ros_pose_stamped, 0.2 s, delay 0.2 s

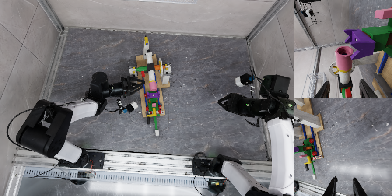R 252 -286 197, 37 36 -85, -6 -91 -41, 27. L 332 55 153, 32 -94 -13, 5 15 -99, 45. Camera 23 20 829, 34 1 -94, 6 -100 1
right_pose: {position: {x: 0.2525, y: -0.2864, z: 0.1975}, orientation: {x: -0.960, y: 0.071, z: -0.179, w: 0.201}}
right_gripper: {position: 0.0266}
left_pose: {position: {x: 0.3317, y: 0.0545, z: 0.1527}, orientation: {x: -0.085, y: 0.747, z: -0.645, w: 0.138}}
left_gripper: {position: 0.0452}

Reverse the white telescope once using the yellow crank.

right_pose: {position: {x: 0.2525, y: -0.2862, z: 0.1975}, orientation: {x: -0.960, y: 0.071, z: -0.179, w: 0.202}}
right_gripper: {position: 0.0268}
left_pose: {position: {x: 0.3374, y: 0.0358, z: 0.1497}, orientation: {x: -0.084, y: 0.747, z: -0.645, w: 0.138}}
left_gripper: {position: 0.0460}
